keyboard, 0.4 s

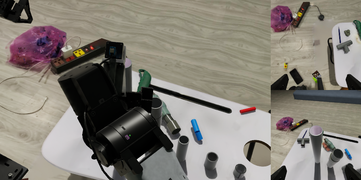R -35 498 440, 7 47 88, 99 3 -10, 94. L -313 509 712, 25 87 44, 88 -2 -47, 95. Camera 817, 0 75 66, 100 0 0

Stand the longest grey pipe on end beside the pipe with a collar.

R> d1 r6 s11 k3 j1
